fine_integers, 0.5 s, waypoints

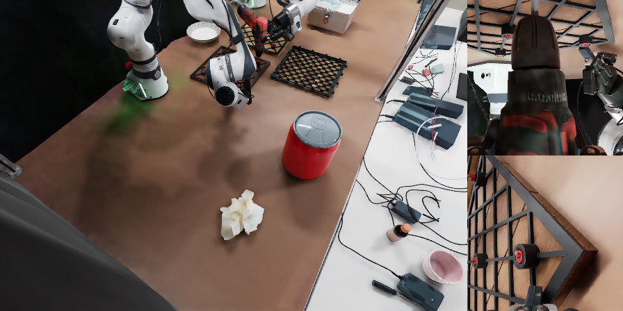R 346 -345 32, -36 71 -61, 42 -46 -78, 0. L 348 -97 170, -37 -89 -28, 92 -38 0, 60. Camera 852 -1149 859, -30 48 -83, 85 52 0
34610,-34521,3223,-21192,-6988,1629,0,34821,-9657,16993,17355,11565,-13048,6039

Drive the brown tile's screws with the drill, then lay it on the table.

34706,-34506,3025,-21215,-7006,1633,0,34744,-9632,15814,17448,11633,-12985,2084
